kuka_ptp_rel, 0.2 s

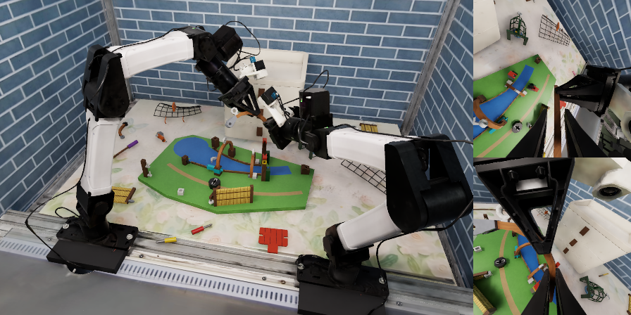R joints 30 61 35 6 -15 -27, 296 -90 228, 67 67 -33, 75 -57 35, 8. L joints -37 110 110 -62 37 -4, 303 -44 257, -6 -70 -71, -65 -51 56, 26. Camera -467 -153 704, 77 15 -62, 20 -98 0

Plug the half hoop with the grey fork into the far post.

R: GRIP(0.0)
L: PTP_REL {A1 -0.47, A2 -0.31, A3 -1.81, A4 1.59, A5 -0.23, A6 -0.43}
L: GRIP(25.6)
